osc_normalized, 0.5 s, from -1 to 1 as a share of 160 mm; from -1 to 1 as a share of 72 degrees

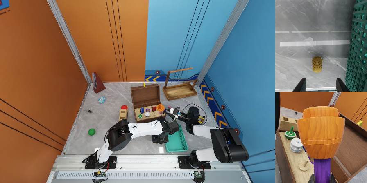R 301 -138 160, 46 88 -10, 82 -38 44, 19. L 123 -82 52, -1 -3 -100, -2 -100 3, 43. Camera -127 59 879, 65 1 -76, 0 -100 -1

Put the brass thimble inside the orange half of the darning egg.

[0.000, 0.001, -0.002, 0.000, 0.000, -0.001, 1.00, 0.027, 0.003, -0.095, -0.002, -0.005, 0.000, 0.11]
